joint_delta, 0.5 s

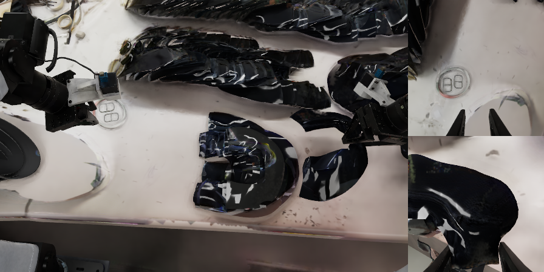R joints -9 113 86 -73 -21 -21, 333 -290 84, -11 38 -92, 16 -91 -39, 55. L joints 4 88 66 -58 21 75, 306 264 128, 19 -34 -92, -95 -31 -9, 30. Camera 18 13 723, 41 3 -91, 11 -99 2

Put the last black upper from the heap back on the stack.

R621368363598438723497 L500500500500500500499
